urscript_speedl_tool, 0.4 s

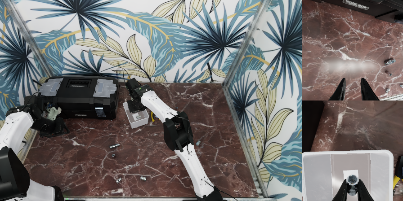R -74 823 591, -17 93 31, 94 6 34, 17. L -395 750 404, 27 93 24, 95 -30 11, 27. Camera 880, 1 78 62, 100 -1 0

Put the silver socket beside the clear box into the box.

speedl(in_tool([-0.007, 0.002, 0.018, 0.00, -0.01, 0.01]), a=5) # right
rq_move(228) # right
speedl(in_tool([0.000, 0.000, 0.000, 0.00, 0.00, 0.00]), a=5) # left
rq_move(181) # left
